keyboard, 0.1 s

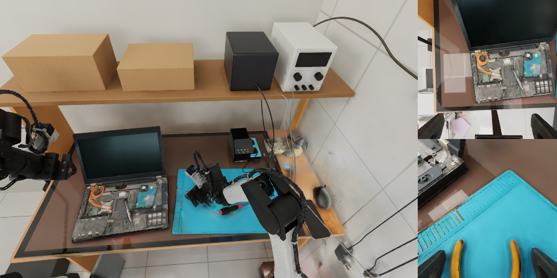R -50 806 496, -58 67 45, 62 0 79, 94. L -429 504 365, -2 88 47, 100 0 3, 94. Camera 822, 1 71 70, 100 -2 0

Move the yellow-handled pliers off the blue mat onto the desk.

R> a1
